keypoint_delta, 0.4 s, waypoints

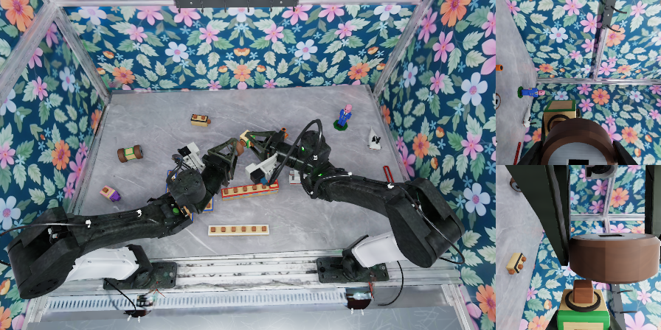R 12 630 460, -87 5 49, -4 -100 4, 32. L -34 613 418, 49 -2 87, -2 -100 -1, 52. Camera 877, 1 86 51, 100 -1 0

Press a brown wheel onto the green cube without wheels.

R499494499497459498500523494 L502504502500545501498462499
